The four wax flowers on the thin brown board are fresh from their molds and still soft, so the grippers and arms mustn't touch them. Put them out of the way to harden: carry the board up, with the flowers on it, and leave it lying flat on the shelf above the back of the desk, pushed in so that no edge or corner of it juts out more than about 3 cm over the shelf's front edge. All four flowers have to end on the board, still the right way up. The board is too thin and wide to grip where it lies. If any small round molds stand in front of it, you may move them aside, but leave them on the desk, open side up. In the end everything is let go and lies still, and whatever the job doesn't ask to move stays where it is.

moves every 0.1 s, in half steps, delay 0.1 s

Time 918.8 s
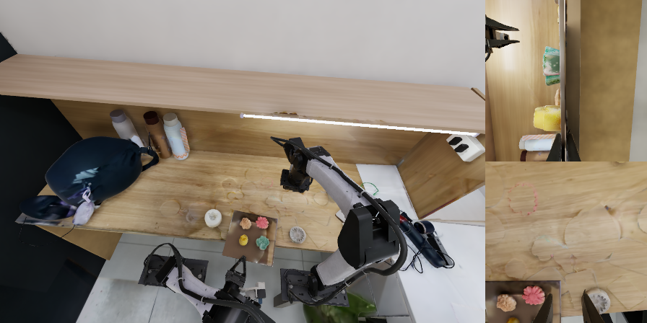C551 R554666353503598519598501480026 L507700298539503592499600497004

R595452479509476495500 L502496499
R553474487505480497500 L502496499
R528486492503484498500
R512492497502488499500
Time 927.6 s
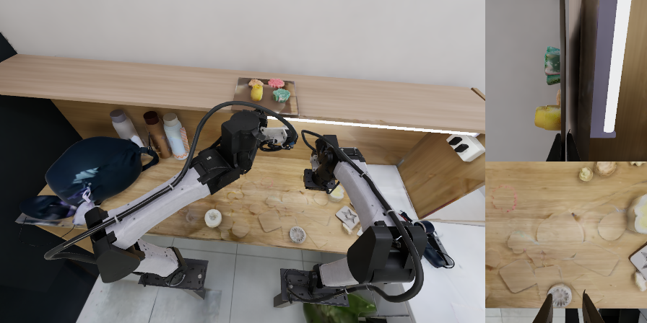C551 R568659350502597524600500491026 L514584367528500596500600500004

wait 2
L497502499
L498506501
L500512500
L500516500
L500522500
L500532500
L500534500
L500532500
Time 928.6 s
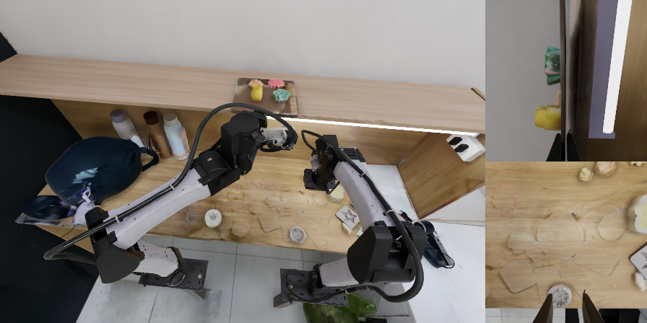C551 R568659350502597524600500491026 L514585367528499596501600500004

L499524498
L499520498
L499508498499502503533
L499500498499502503533
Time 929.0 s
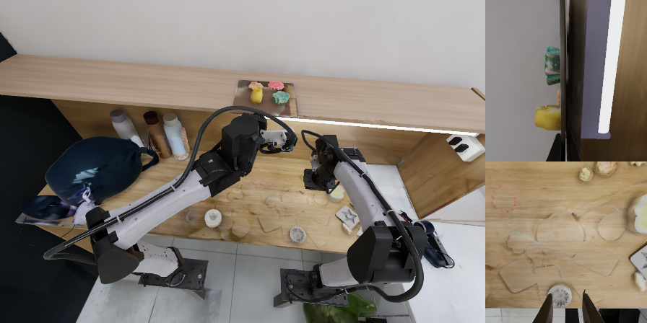C551 R568659350502597524600500491026 L514586368528500596501600500004

L499502498499502503520
L500504500
L503508501
L503510501
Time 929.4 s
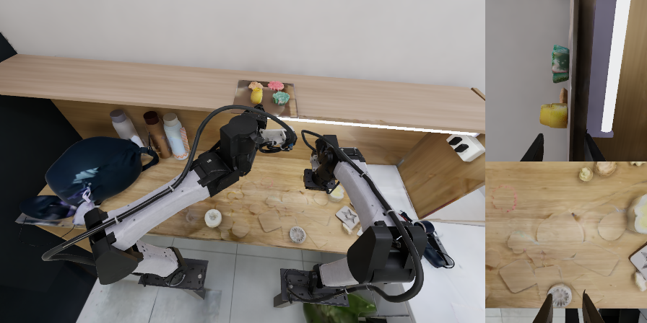C551 R568659350502597524600500491026 L514585367528499596502600501036

L503510501
L503510501
L503510501
L501508502
L501506502
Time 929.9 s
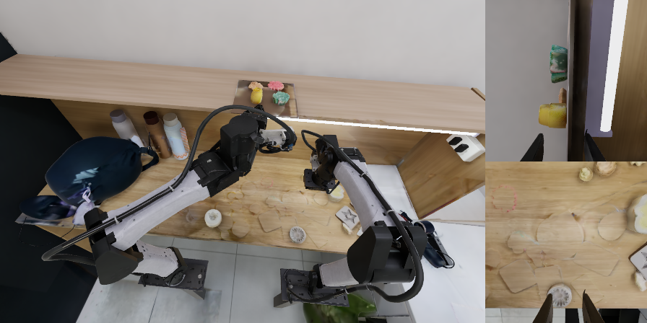C551 R568659350502597524600500491026 L514585367528499596501600500036

L501506502
L501506502
L501506502
L501506502
L499506503
L499506503
L501506502
